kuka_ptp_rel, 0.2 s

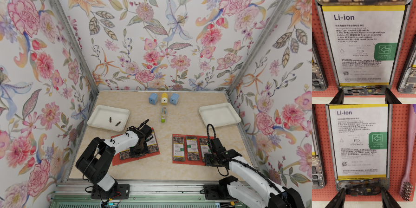R joints 19 56 23 -44 6 22, 161 -266 23, 25 -2 -97, -6 -100 1, 46. L joints -35 93 50 -48 1 -51, 203 161 21, -1 0 -100, 28 -96 0, 57. Camera -113 67 913, 63 -1 -78, 0 -100 1

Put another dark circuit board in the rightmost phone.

R: PTP_REL {A1 0.21, A2 0.14, A3 0.11, A4 0.12, A5 0.03, A6 0.22}
R: GRIP(39.9)
L: PTP_REL {A1 -0.13, A2 -1.47, A3 1.35, A4 -2.45, A5 -0.27, A6 -1.41}
L: GRIP(62.5)
